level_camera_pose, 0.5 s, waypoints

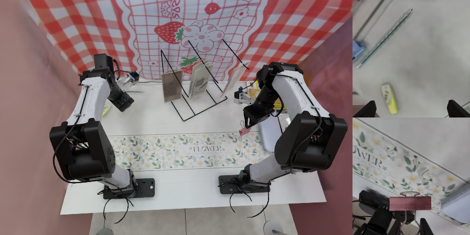R 299 666 256, -10 94 -32, 86 24 45, 23. L -224 678 375, 0 96 27, 72 19 -67, 82. Camera 799, 1 92 39, 100 -1 0
R575667314490594468586524545023 L444669344500596527572519433082

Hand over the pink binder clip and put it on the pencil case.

R586667309522591466566512574017 L422675349491599491578501438083
